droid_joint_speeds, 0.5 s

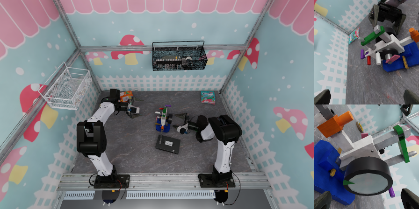R joints 12 118 34 76 -55 -70, 363 -89 85, 39 92 -8, 44 -11 89, 92. L joints -1 102 79 -37 66 107, 394 146 201, 19 -92 -35, -70 13 -70, 93. Camera -125 46 876, 63 -1 -78, -1 -100 0

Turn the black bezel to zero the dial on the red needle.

[0.01, 0.01, 0.01, 0.00, 0.01, 0.00, 0.00, 0.00, 0.00, 0.00, 0.00, 0.00, 0.00, 0.00]
